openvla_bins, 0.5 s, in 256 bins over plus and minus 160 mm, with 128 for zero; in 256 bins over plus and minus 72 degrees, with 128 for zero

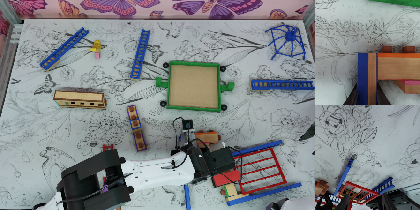R 433 113 783, -26 45 86, 66 73 -18, 48. L 86 146 862, -4 -11 99, 100 -6 3, 23. Camera 866, 0 -40 -92

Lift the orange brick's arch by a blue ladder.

128 128 128 128 128 128 153 139 98 101 125 145 138 0
